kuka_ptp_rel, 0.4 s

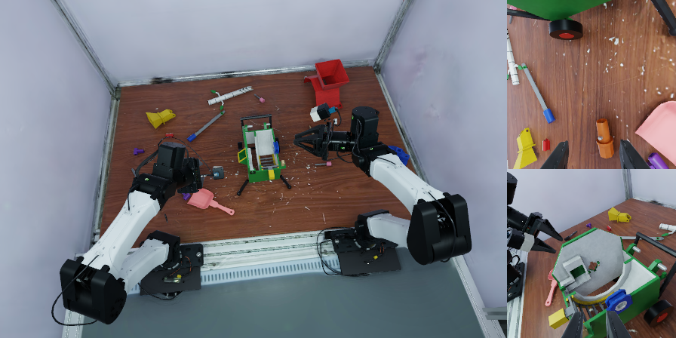R joints 9 63 34 3 -60 -4, 260 -116 214, 31 92 -23, 88 -37 -31, 16. L joints -22 52 37 -37 5 71, 229 194 129, 54 -33 -78, -82 -1 -57, 38. Camera -199 45 936, 46 -2 -89, -9 -100 -2

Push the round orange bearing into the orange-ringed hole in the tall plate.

R: GRIP(16.5)
L: PTP_REL {A1 9.79, A2 12.45, A3 8.96, A4 -8.23, A5 2.22, A6 5.96}
L: GRIP(38.8)
